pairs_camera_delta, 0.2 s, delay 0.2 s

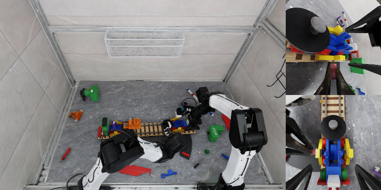R 239 154 928, -51 57 65, -7 -77 63, 93. L 202 226 902, 46 -23 86, 71 -49 -51, 12. Camera 888, 1 -64 -77

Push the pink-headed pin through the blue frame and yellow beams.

R: position x=-7 y=+11 z=+16 rotation rx=-0.9 ry=+0.2 rz=+0.2 grip=+1 | L: position x=+0 y=+0 z=+0 rotation rx=+0.1 ry=+0.0 rz=+0.1 grip=-12
